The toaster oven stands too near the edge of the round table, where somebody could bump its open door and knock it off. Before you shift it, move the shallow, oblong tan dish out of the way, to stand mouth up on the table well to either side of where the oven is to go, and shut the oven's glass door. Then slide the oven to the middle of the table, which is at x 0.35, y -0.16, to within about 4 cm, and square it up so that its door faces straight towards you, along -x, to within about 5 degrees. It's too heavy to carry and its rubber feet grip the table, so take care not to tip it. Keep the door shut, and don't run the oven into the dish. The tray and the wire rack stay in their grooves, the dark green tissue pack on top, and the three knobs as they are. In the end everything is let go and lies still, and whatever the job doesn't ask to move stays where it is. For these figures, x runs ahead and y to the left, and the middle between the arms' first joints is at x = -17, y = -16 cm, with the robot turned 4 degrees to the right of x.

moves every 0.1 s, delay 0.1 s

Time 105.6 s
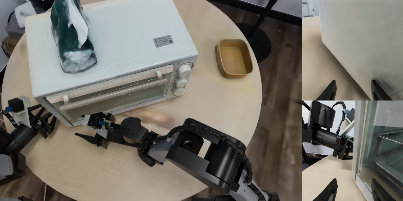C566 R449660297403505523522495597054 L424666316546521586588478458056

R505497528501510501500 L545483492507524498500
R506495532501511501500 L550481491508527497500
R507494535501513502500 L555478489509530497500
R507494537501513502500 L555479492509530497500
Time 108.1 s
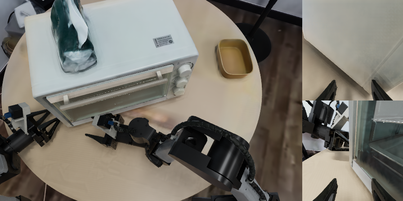C566 R456665298403510524523497597054 L427668310564517575576474441056

R500485500502499503500 L506501497500504499500
R500485500502499503500 L505499498501503500500
R500487501502499503500 L505499498501503500500
R500491501 L504499498
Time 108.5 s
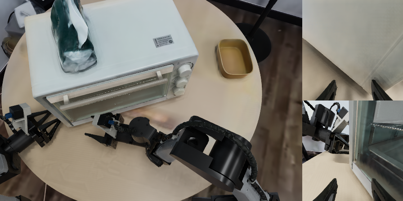C566 R456663298403508523523496597054 L428668309565517574576473440056

R500497501 L503500498
L502500499
hold
hold
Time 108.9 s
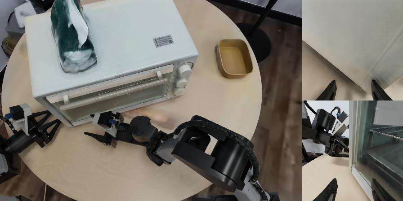C566 R456661298403507523523496597054 L428668309566517573575474439056

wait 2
L502499503
L503498505
L506497506501501501500
L508496505501503501500
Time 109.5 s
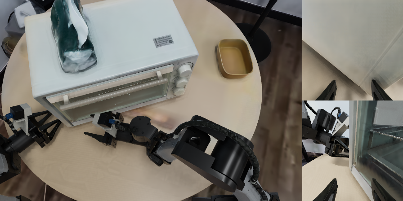C566 R456661298403507523523496597054 L428668309566517573575474439056

L514495505502506501500
L520493504503508500500
L527491503504511500500
L500500500500500500500
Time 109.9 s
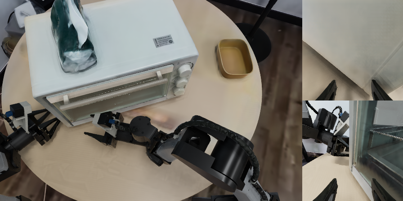C566 R456661298403507523523496597054 L428668311565517574575475439056

L500500500
L497502498
L498502498
R512495495504500499500 L495503499499499499500
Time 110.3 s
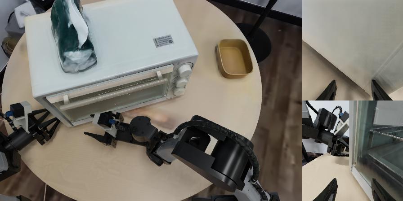C566 R456661298403507523523496597054 L428668311565517574576476439056

R523491490507500498500 L492504499498498498500
R533483491515500496500 L489504502497494499500
R533475496522499496500 L487505504497490500500
R529472502527498495500 L487506507496487502500
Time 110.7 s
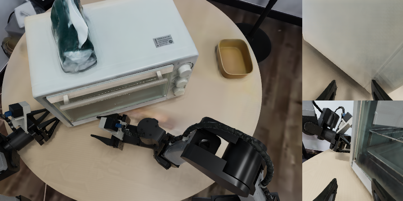C566 R464657297403507524523485596054 L426668311564518575577476441056

R527477503528498493500 L486506509495484503500
R524484500527497491500 L487507511495483503500
R523490498526497489500 L488505512496482504500
R523491495526496488500 L488502513497482504500
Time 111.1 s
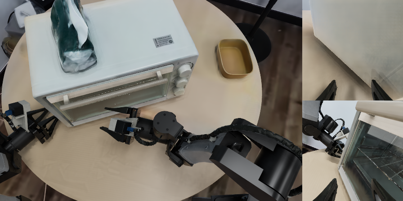C566 R471646299403502525522460589054 L424670313555522580583475450056

R523492492526496488500 L488502513497481504500
R525491489526496489500 L488500512498482504500
R525492486526496489500 L489498511498484504500
R527493488525496489500 L489496509499486503500
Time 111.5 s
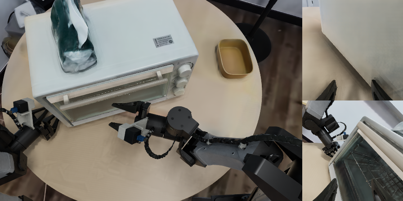C566 R480637298403500524517432572054 L424673316544529585590477462056

R528493490525497489500 L490495508500488502500
R530495497525498488500 L491498504500490501500
R530498501525499488500 L492498502500492501500
R530502507524500487500 L492497501501494500500
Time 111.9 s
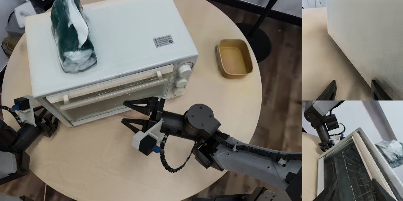C566 R488629298403498524514415551054 L423672318538530588592479467056

R530505510523501487500 L494497501501495500500
R528506513522502486500 L494496501501496500500
R525507514521502486500 L495497501501497500500
R515510509514500488500 L497497501
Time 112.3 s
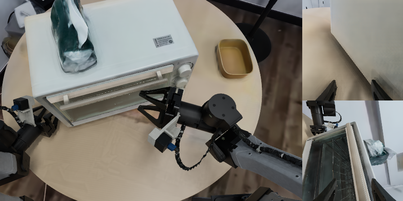C566 R500623304404499529508403522054 L422672318535530589593478471056

R507508511513500490500 L498497500
R502505514512500491500 L499498500
R501502516512501492500
R500506515508501493500
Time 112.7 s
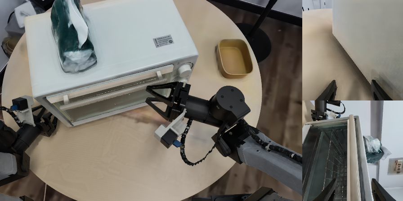C566 R502622307405500530503400508054 L422672318534530589593479471056

R495512511503500493500
R491517509499499494500
R490516508498500495500
R489516507497500496500
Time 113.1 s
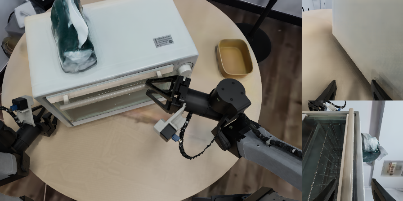C566 R502620311405500531500400499054 L422672318534530589593479471056

R490514508497500496500
R488513508497500496500
R489513506497501497500
R492515504496501497500
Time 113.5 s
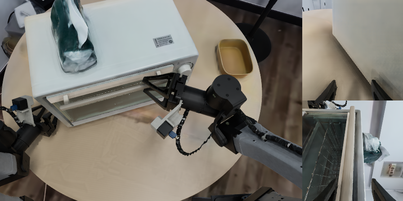C566 R500620312405500531499400497054 L422672318534530589593479471056

R495516504496501497500
R496515504496501497500
R496514504496501497500
R496514504496501497500
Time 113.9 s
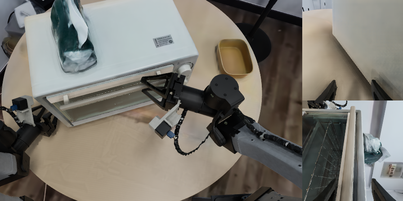C566 R499621312405501531498400497054 L422672318534530589593479471056

R496512503496501498500
R498508501497500498500
R499503500
hold
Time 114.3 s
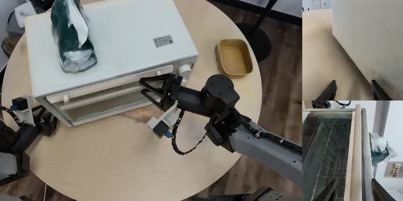C566 R498624313405504531496400500054 L422672318534530589593479471056

hold
hold
hold
hold
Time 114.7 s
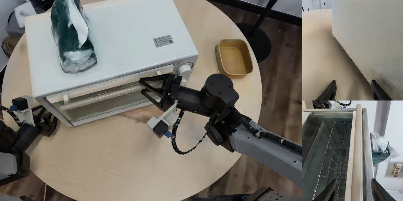C566 R498624313405505531495400501054 L422671318534529589593479471056

hold
R500497500501500501473 L502499501500499501500
R500496500501500501473 L503497502
R500496500501500500460 L502498502
R500496500501500500471 L502500502
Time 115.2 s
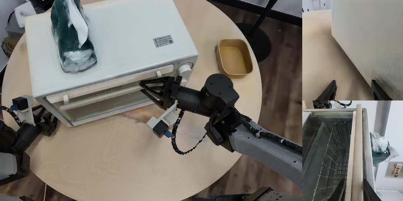C566 R498624313405504531496400501022 L422671319535529589593480470056

R500499499500500499484 L500502501499497500500
R500499499501500499484 L499502501499497500500
R500499499501500499484 L498502500
L498502500
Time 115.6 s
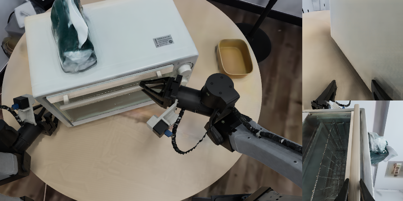C566 R498623313405504531497400502016 L423670319534529589594480471056

L499502500
L499502499
hold
L500502499
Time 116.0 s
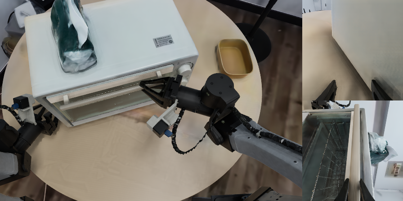C566 R498623313405504531497400502016 L422670319533529590594480472056

L500502499
L500502499
L501502499
L501502499
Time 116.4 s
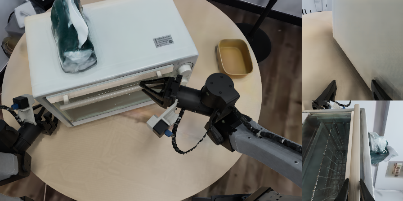C566 R498623313405504531496400502016 L422670319532529590594480473056

L500502499
L500502499
R501500501 L502501500
R502500502502501500490 L504499502500501500500
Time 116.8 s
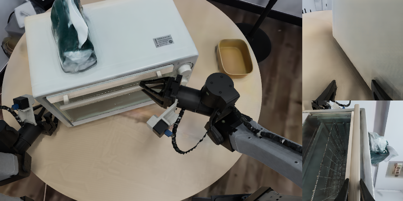C566 R498623313405504531496400503016 L422671319532529590594480473056

R503500504502503500490 L506497502501503500500
R505500506502504500490 L507496502502503499500
R509500513502507500490 L513493502503507499500
R513500519502511499490 L519490502504510498500
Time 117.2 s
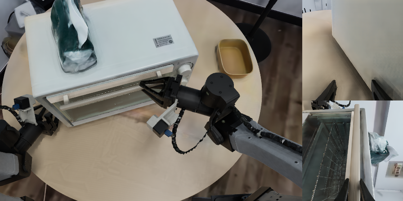C566 R498623313405505531496400503016 L423671319532529590594480473056

R519500527502515499490 L528486501505515498500
R524501533502519499490 L536483500507519497500
R529501538502522499490 L542480499508523496500
R534501544502526499490 L549477499509526496500
R537501546502526499490 L552476499510527496500
R540501548502527499490 L554475499510527496500
R540501548502526499490 L555474499510527496500
R541501548502526499490 L555474498510527495500
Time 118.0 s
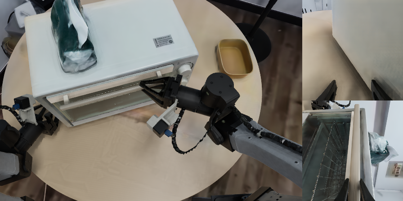C566 R498623313405505531496400503016 L423671319531529590594480474055

R541501548502526499490 L556474498510527495500
R541501548502526499490 L556474498510527495500
R541501548502526499490 L556474497511527496500
R542501549503526499490 L556474497511528496500
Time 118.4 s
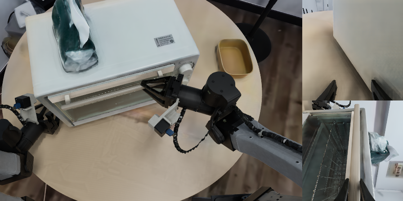C566 R499623314405505531496400503017 L423670320530529591595480475055

R542501549503526499490 L557474496511528495500
R542501549503526499490 L557474496510528495500
R541501549503525499490 L557474496510527495500
R541501549503525499490 L557474496510527496500
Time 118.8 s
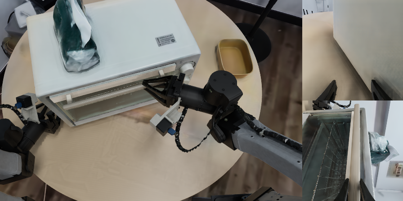C566 R500623314405505530496400504017 L424670321530529591595481475055

R541501549504525499490 L557474495510527496500
R541501549504525499490 L556474495510527495500
R541501548504525499490 L556474495510527495500
R541501548504525499490 L557474495510528495500
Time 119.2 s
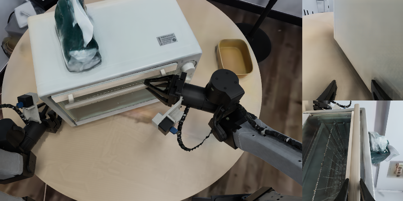C566 R501623315405506530496400504017 L425670321529528591595481476055

R541501549504525499490 L557474495510527495500
R540501549504525499490 L556474495511527495500
R540501549504525499490 L556474495511527495500
R540501549504525499490 L556474495511527495500
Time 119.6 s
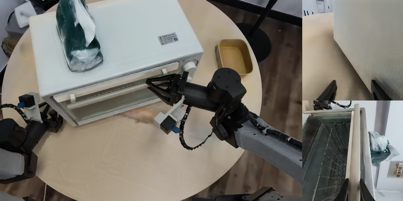C566 R502623315405506529495400504017 L426670321529528592595481476055

R540501549504525499490 L556474495510527496500
R541501549505525499490 L557474495510527496500
R541501549505525499490 L556474496510527495500
R540501549505525499490 L557473495510527495500
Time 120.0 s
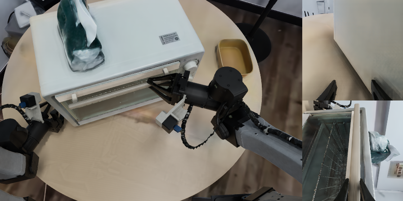C566 R503623316404506529495400505017 L427669321528527592595482476055

R540501549505525499490 L556473495510527495500
R540501549505525499490 L556473495510527495500
R531500541505521499490 L547479495508523496500
R523500533505517500490 L537484495506520496500
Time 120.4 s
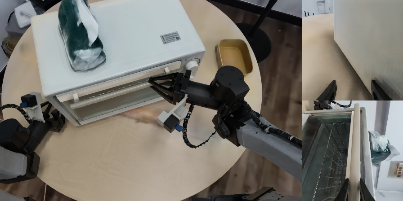C566 R504623316404506529495400505017 L427669322528527592595481477055

R516500525505514500490 L529488495504517497500
R512500520505511500490 L523492494503514497500
R508500515505508500490 L519495494501512498500
R507500513505507500490 L517496494501511498500
R504500510505506500490 L513498494500509498500
R502500507505504500490 L510500494499508498500
R501500506505503501490 L508501494499506498500
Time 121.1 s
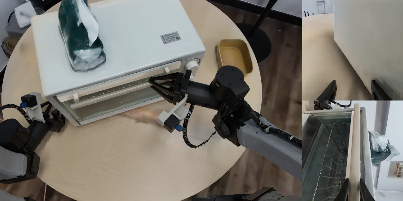C566 R504623316404506529495400505017 L428669321528527592595481476055

R501500505505503501490 L505502494498505499500
R499500502504501501490 L502503494498503499500
R497499500504500501490 L500503495498502500500
R496499498504499501490 L499503496498501500500
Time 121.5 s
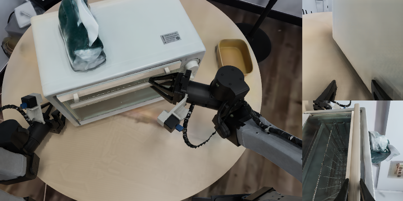C566 R504623316404506529495400505017 L428670320530528591595480475056

R496499498505499501490 L499502497
R496499498505500501490 L498500498
R496499498504500501490 L498499499
R496499499504500501490 L498499499
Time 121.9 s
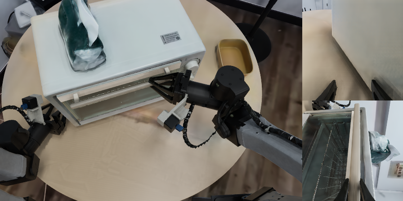C566 R504623316404506529495400505017 L428671320530530591595479475056

R496500498504500501490 L498498499
R496499498504500501490 L499498500
R496499499504500501490 L499498500
R496499499504500501490 L500497500
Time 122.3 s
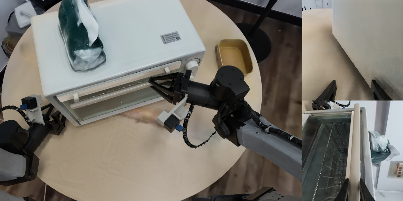C566 R504623316404506529495400505017 L428671319530530590594478475056

R496499499504500501490 L500497500
R496499499504500501490 L500498501
R496499499504500501490
R496499499504500501490
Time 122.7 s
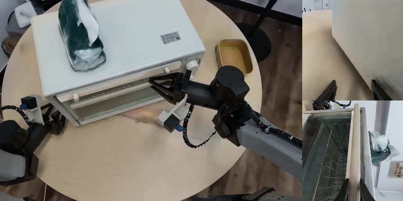C566 R504623316404506529495400505017 L428670319531529591595479475056

R496499499504500501490
R496499499504500501539
R496499499504500501539
R497499499502499501530
R504499504498501503500
